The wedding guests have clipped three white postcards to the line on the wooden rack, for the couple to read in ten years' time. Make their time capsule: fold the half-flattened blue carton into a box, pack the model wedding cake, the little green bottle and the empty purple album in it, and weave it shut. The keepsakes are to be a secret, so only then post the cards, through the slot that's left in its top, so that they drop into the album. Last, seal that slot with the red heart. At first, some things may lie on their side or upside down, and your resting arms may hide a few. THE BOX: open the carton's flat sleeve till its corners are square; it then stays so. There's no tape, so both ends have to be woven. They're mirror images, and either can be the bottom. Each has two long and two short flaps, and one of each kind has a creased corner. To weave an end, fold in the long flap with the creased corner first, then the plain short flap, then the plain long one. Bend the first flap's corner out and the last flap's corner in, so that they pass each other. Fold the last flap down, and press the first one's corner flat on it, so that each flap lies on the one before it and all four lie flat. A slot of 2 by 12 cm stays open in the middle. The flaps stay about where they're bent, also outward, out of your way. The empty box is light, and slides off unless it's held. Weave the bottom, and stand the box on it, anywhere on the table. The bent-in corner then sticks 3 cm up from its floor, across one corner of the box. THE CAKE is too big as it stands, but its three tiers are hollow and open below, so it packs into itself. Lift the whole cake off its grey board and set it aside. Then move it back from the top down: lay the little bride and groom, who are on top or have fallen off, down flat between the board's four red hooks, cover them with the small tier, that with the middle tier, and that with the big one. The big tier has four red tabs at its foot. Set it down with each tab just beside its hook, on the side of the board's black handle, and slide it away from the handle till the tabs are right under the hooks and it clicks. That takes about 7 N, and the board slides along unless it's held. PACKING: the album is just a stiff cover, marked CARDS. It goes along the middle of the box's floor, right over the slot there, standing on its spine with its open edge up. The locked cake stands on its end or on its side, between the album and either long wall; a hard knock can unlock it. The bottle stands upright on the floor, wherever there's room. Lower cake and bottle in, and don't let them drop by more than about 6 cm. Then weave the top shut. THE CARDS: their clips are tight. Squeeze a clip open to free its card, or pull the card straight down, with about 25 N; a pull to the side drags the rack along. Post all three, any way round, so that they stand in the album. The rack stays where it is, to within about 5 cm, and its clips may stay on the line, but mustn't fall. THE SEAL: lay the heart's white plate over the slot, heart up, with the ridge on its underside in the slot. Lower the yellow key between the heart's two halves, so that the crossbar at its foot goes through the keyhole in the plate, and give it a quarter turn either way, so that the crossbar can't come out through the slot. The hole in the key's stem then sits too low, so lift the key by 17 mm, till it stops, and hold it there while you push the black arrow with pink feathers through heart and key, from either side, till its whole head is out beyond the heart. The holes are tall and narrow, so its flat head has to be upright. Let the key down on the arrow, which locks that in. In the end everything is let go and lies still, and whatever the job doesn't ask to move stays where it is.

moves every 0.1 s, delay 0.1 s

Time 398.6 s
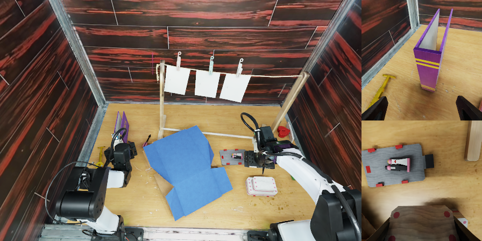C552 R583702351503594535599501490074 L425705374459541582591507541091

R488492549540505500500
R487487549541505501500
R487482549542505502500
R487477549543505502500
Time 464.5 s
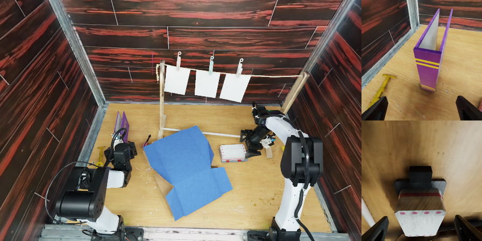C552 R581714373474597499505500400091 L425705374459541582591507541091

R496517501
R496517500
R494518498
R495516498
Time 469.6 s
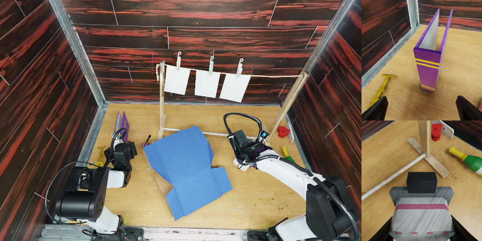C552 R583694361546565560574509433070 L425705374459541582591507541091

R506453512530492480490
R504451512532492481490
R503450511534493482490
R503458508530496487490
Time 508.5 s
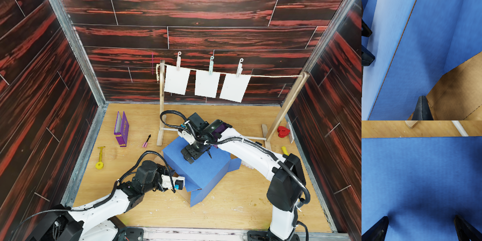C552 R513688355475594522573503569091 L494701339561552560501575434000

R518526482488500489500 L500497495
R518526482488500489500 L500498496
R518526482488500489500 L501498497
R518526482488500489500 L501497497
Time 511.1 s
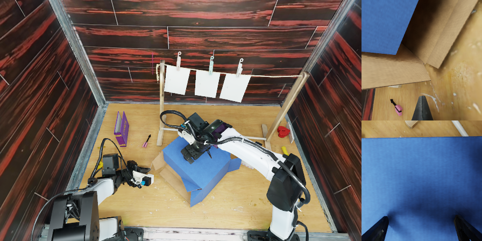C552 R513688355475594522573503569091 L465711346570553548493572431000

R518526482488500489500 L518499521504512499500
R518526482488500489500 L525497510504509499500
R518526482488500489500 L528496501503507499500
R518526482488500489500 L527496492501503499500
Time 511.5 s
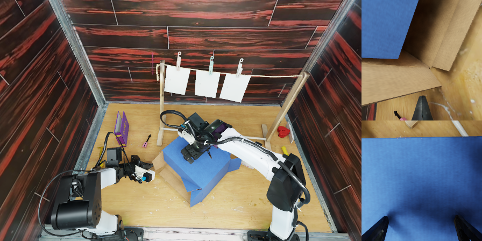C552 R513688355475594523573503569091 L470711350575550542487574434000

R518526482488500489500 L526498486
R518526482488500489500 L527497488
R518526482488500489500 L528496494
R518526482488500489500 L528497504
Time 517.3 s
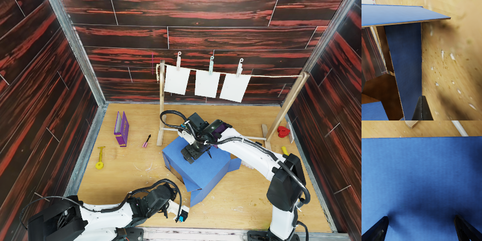C552 R513688355475594523573503569091 L499716319551560562460580455000

R518526482488500489500 L499505476502480499500
R518526482488500489500 L501502477503479498500
R518526482488500489500 L505497478504478496500
R518526482488500489500 L507495479504480496500
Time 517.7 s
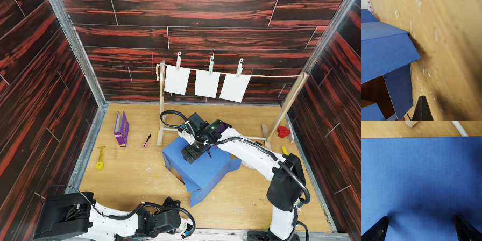C552 R513688355475594523573503569091 L502718308545560566463580453000

R518526482488500489500 L506496478505480496500
R518526482488500489500 L504497477506479497500
R518526482488500489500 L501498481506482498500
R518526482488500489500 L505497492506482497500
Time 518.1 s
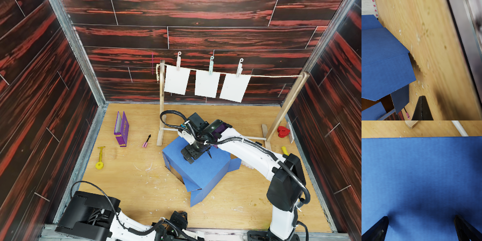C552 R513688355475594523573503569091 L509718296539557572471582451000

R518526482488500489500 L508496504507481498500
R518526482488500489500 L515496520508483499500
R518526482488500489500 L520495530508486499500
R518526482488500489500 L514495534507489500500
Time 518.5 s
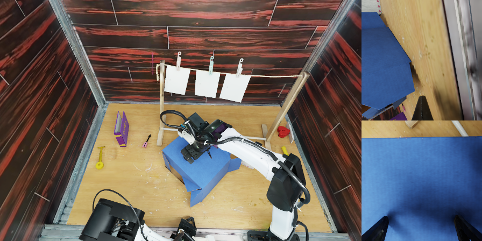C552 R513688355475594523573503569091 L515718297530554579482584449000

R518526482488500489500 L505496534506493501500
R518526482488500489500 L497496530505497502500
R518526482488500489500 L491497532505499503500
R518526482488500489500 L488497534504500503500
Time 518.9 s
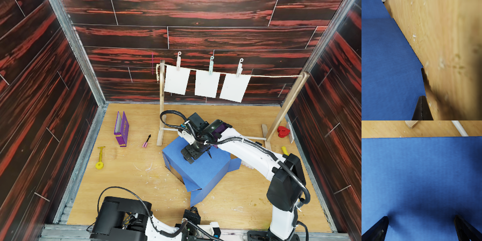C552 R513688355475594523573503569091 L515719307524552582485586450000

R518526482488500489500 L497494533503501502500
R518526482488500489500 L506494533
R518526482488500489500 L512495529
R518526482488500489500 L515496526
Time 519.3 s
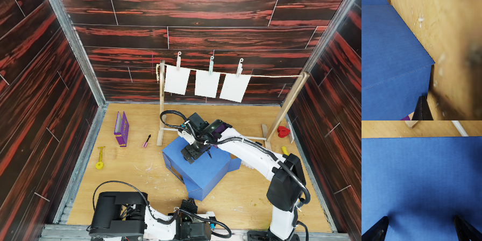C552 R513688355475594523573503569091 L514719317524552582484586451000

R518526482488500489500 L512497516
R518526482488500489500 L508497509
R518526482488500489500 L497490497
R518526482488500489500 L487482488
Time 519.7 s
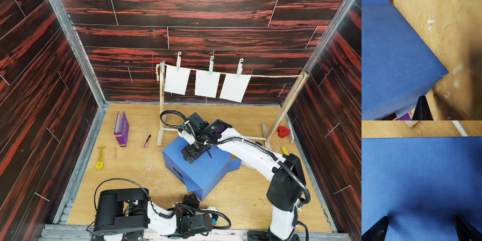C552 R513688355475594523573503569091 L516719319524551582483586452000

R518526482488500489500 L480466482
R518526482488500489500 L473454480
R518526482488500489500 L468450482502496502500
R518526482488500489500 L465450484502495505500
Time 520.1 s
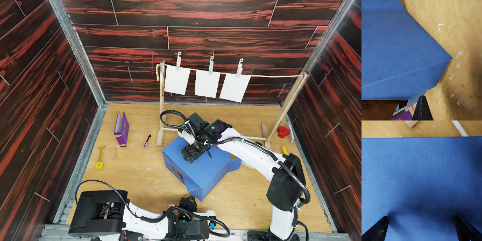C552 R513688355475594523573503569091 L512706312530550581487586452000

R518526482488500489500 L466452487502495506500
R518526482488500489500 L466453490502495507500
R518526482488500489500 L474467505503495507500
R518526482488500489500 L484478518503495507500
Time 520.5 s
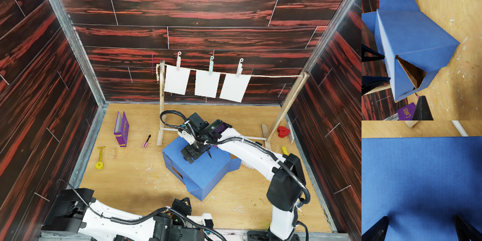C552 R513688355475594523573503569091 L507691307530551581487586451000

R518526482488500489500 L497495531503496507500
R518526482488500489500 L509502537503498506500
R518526482488500489500 L515504530502500503500
R518526482488500489500 L517515513501502503500
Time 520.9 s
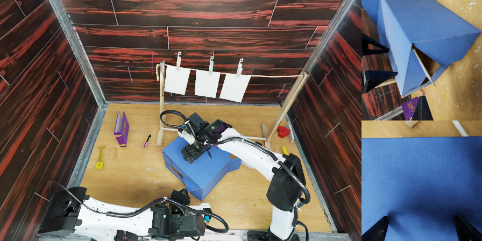C552 R513688355475594523573503569091 L507691317523550584488587452000

R518526482488500489500 L515522499501503503500
R518526482488500489500 L516528496500502503500
R518526482488500489500 L517528498
R518526482488500489500 L519521505
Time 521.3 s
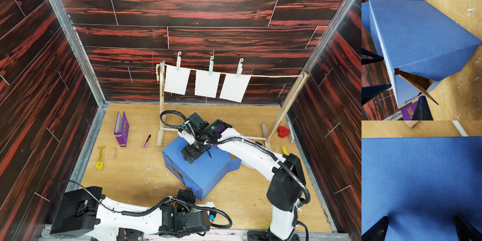C552 R513688355475594523573503569091 L512698317523550583484586452000

R518526482488500489500 L518514509
R518526482488500489500 L516507510
R518526482488500489500 L514502509
R518526482488500489500 L513500508
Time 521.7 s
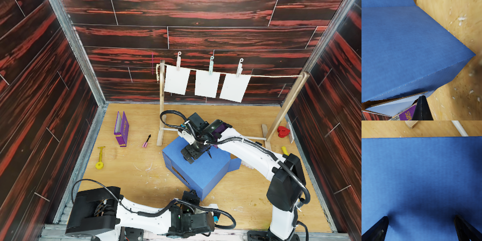C552 R513688355475594523573503569091 L515703318523550583483586453000

R518526482488500489500 L508498504
R518526482488500489500 L504498500
R518526482488500489500 L501497497
R518526482488500489500 L499497495
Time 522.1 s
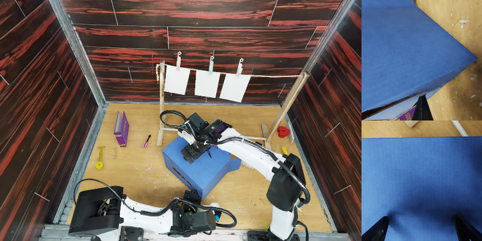C552 R513688355475594523573503569091 L516703319523550583483586453000

R518526482488500489500 L496497495
R518526482488500489500 L493497494
R518526482488500489500 L492497496
R518526482488500489500 L491498498
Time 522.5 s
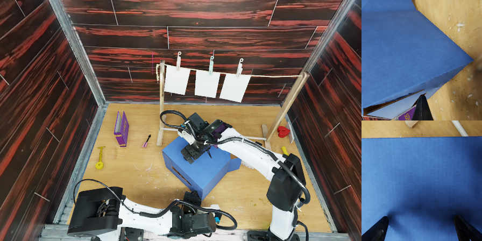C552 R513688355475594523573503569091 L516703317525550583484586452000

R518526482488500489500 L492499500
R518526482488500489500 L493499500
R518526482488500489500 L494499500
R518526482488500489500 L494499500
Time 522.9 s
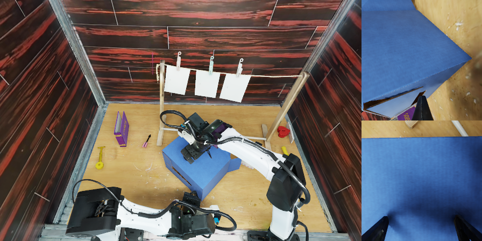C552 R513688355475594523573503569091 L516703316525551583484586452000

R518526482488500489500 L495498501
R518526482488500489500 L496498501
R518526482488500489500 L498498501
R518526482488500489500 L499499501
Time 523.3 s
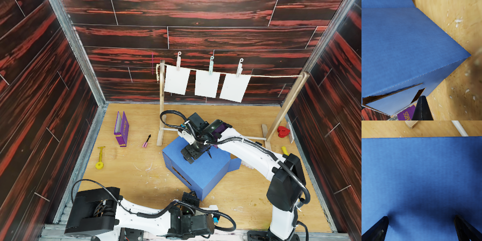C552 R513688355475594523573503569091 L515703316523551583484586452000

R518526482488500489500
R518526482488500489500
R518526482488500489500
R521522479487500487500 L492498496500498501500
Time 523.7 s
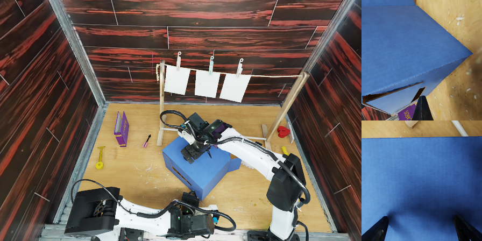C552 R513688355475594523573503569091 L514703317523550583484586452000

R524518476486500486500 L484497491500496503500
R523508477485500487500 L475493482500497502500
R523499478486499489500 L470489477501497500500
R521492482486499494500 L462490479501497499500
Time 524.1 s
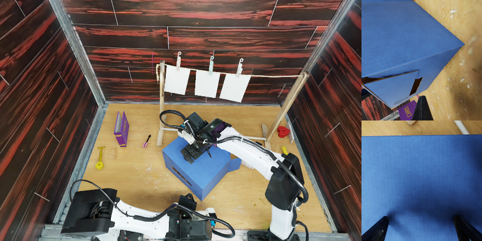C552 R514688354479596519573503569091 L510701311522550583484586452000

R517486488488499500500 L453496483501495501500
R510480495490499505500 L448502488501495503500
R509476503492500510500 L448502489501494503500
R510473506492500513500 L448501489501494502500
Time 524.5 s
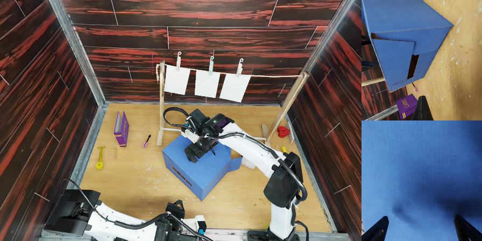C552 R517685353477597511574510567091 L498699305522550584486587452000

R511473506492500514500 L449499489501494501500
R515468511492500518500 L463499490501498502500
R517464514493500521500 L476499491502502502500
R514468509494499518500 L487500494502502502500
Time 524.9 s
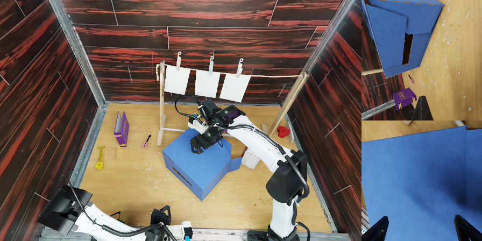C552 R523679360463593507575525562091 L488699300524550583488587451000

R517471510496499519484 L491501498501501503500
R519474512497498521484 L493501502501500503500
R515476509498497520491 L493501503502499504500
R521484511499498520486 L493501503502499504500
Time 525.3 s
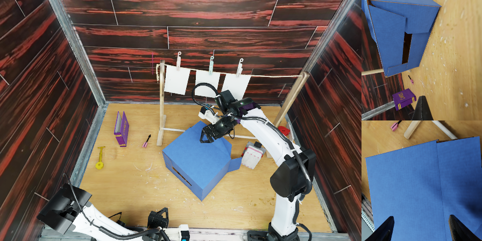C552 R532675368447585507572541556072 L487699299526550583489587451000

R523492510499498521486 L494501503502499504500
R521494507499498520493 L494501503502500504500
R520496505498499522487 L495501502502500504500
R518497504498500523487 L496501502501500503500
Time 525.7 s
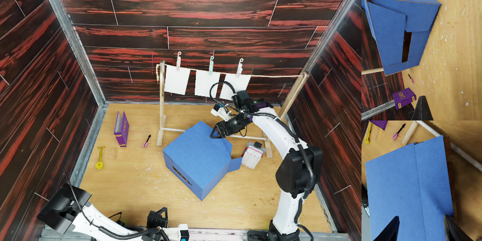C552 R540679372436577505567553552056 L486699299525550583487587452000

R513497500497499519493 L498501501
R508496497494499520490
R504496497491499522491
R501499498487499525495
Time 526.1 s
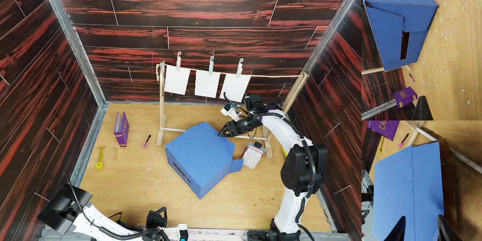C552 R545681374424565504559566547040 L486699299524549584486587453000

R497498501485499527500
R497491504487499526500
R496484505490499523500
R494478504492499520500
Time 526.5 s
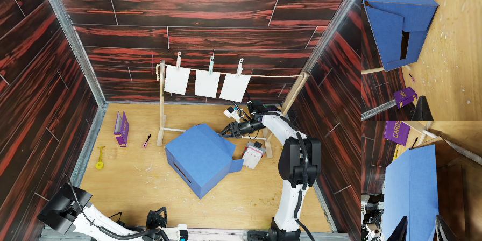C552 R546686377413549498545582536040 L486699299524549584486587453000

R495477503495499516500
R497481503496499512500
R499485503497500510500
R501488503497500508500
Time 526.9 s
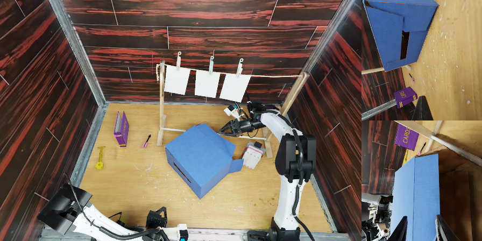C552 R545685380409541497537586534040 L486699299524549584486587453000

R501487500498500507500
R500486499498500506500
R500485498499499505500
R500485498499499505500
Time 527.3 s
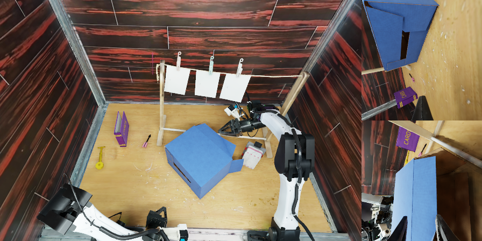C552 R545685380408539497536587533040 L486699299524549584486587453000

R500486498499499505500
R500489497498500505500
R500494497498500503500
R500497498
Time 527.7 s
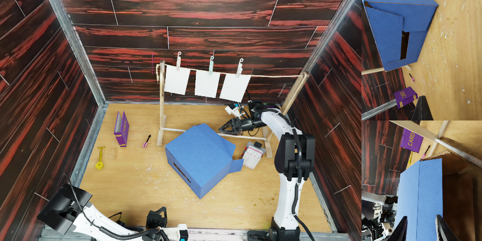C552 R545682380407535496532589533040 L486699299524549584486587453000

R500498499
R500499500
hold
hold
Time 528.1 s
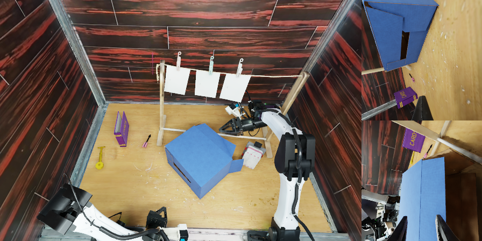C552 R545681380406535496532589532040 L486699299524549584486587453000

hold
R500512502500504500500
R501524502499508501500
R493528502499509501500
R485517505502508501500
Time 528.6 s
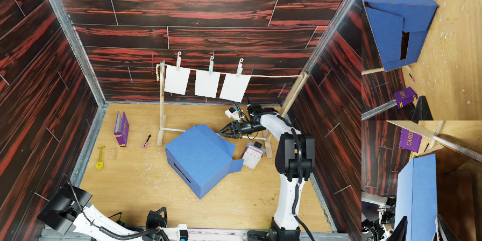C552 R546691378406534497533592523040 L486699299524549584486587453000

R475501511507505501500
R470494511509503500500
R472493508508502500500
R483494506506502499493
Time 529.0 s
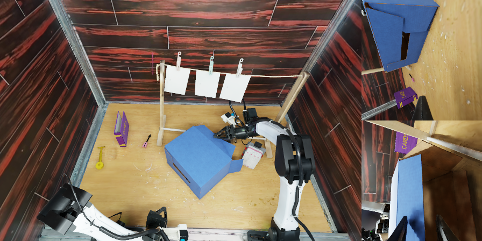C552 R538694380405532501532592525040 L486699299524549584486587453000

R492494505505503498493
R497494504504502498490
R498495502504502497494
R498495500503501497500
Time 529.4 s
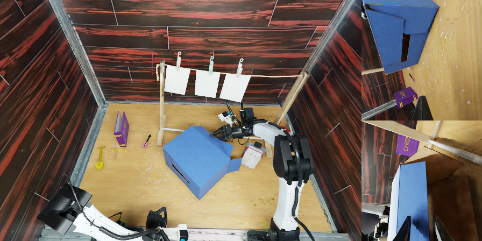C552 R537694381405531503531592525028 L486699299524549584486587453000

R498495500503501497500
R499495500503501498500
R499496500503501498500
R499493500502501499488
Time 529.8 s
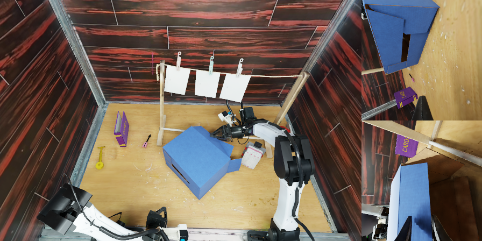C552 R537693381406534504534590527028 L486699299524549584486587453000

R499489500501500500488
R498485498500500501486
R497483497500500501492
R496481496499500501487
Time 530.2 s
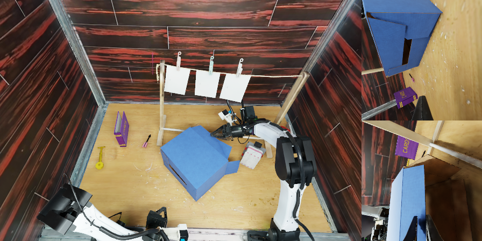C552 R537690381406534506534589529010 L486699299524549584486587453000

R495482495498499500490
R496490496497499500493
R497496498497499500495
R499499499497500500500
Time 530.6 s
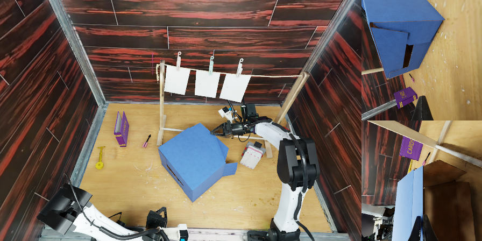C552 R535686380406534506534589530005 L486699299524549584486587453000

R499499499497500500500
R499500499497500500496
hold
hold
hold
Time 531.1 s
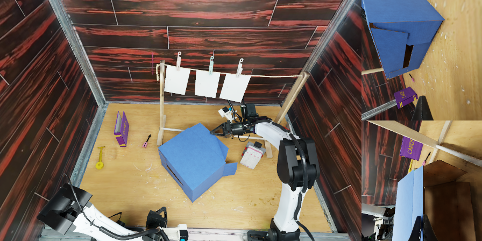C552 R535685380406534506534590529005 L486699299524549584486587453000

hold
hold
hold
hold
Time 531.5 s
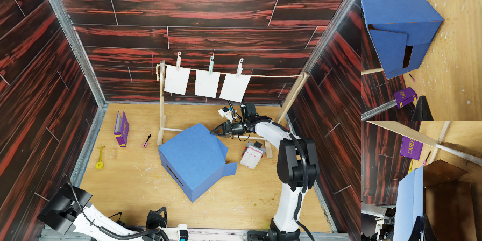C552 R535685380406534505534590528005 L486699299524549584486587453000

R499503498502499494496
R498504496505498487496
R493496495511497482496
R489491493515496479496
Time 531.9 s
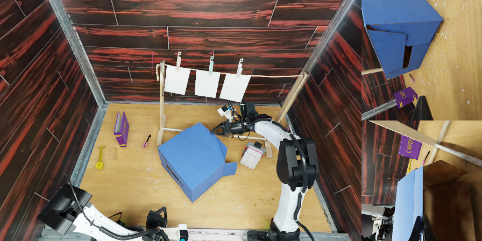C552 R534684380408539505539586532005 L486699299524549584486587453000

R487486492518495478496
R486482493520494477496
R487479495522493478496
R490479496523493479496
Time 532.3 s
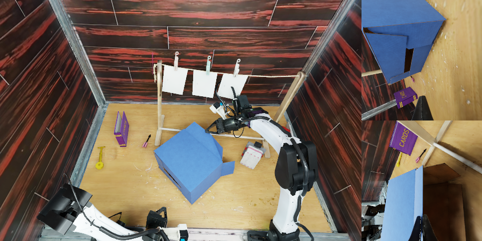C552 R527678378418556507552570549005 L486699299524549584486587453000

R492480496523494480496
R491482495523493480496
R490482495523493480496
R490482495523492481496
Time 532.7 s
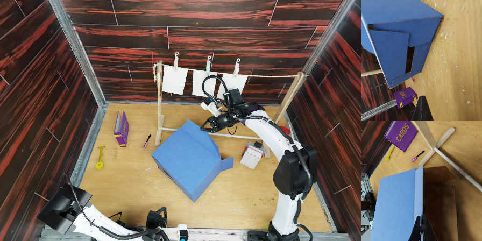C552 R521671376428568514558548566005 L486699299524549584486587453000

R490483494524492482496
R490482495525492482496
R490483494526492483496
R490481495527491484496
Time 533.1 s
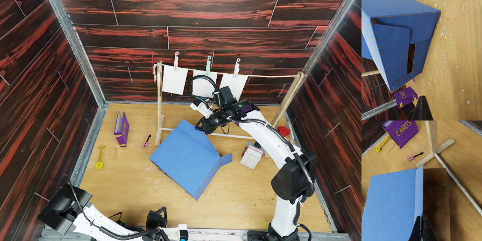C552 R514666372438575523557523579004 L486699299524549584486587453000

R492480495527491485496
R492479496528491486497
R492478497529491487497
R491477497530491488497
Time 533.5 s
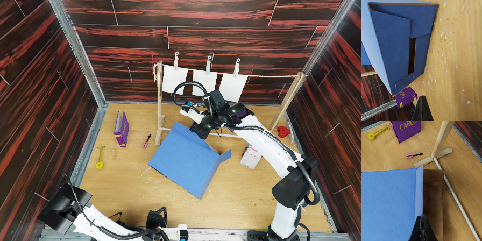C552 R509662366446578532549498587004 L486699299524549584486587453000

R491478498531491489497
R491478499532491490497
R492478500533491492497
R493478499534491493497
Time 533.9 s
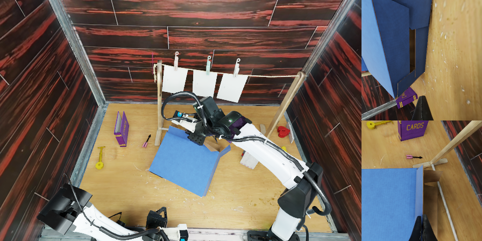C552 R505660360450575543536472589004 L486699299524549584486587453000

R494478498534491494497
R493477497534491494497
R493476496533491495497
R493476494533490496497
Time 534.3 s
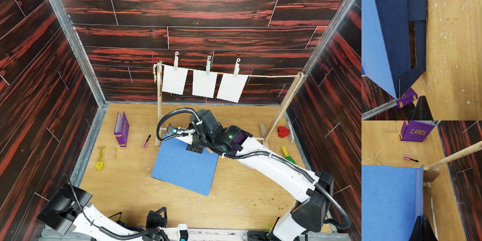C552 R502658354450568554520449583004 L486699299524549584486587453000

R496477492533489498497
R499478489532487499497
R502479487532487500497
R503479486532487501497
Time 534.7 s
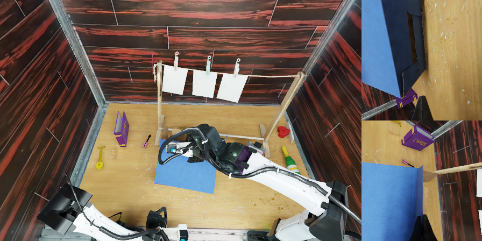C552 R502657346444557560505430571004 L486699299524549584486587453000

R505485487530489503497
R506490488528492504497
R508503491521497503497
R509516492515501501497
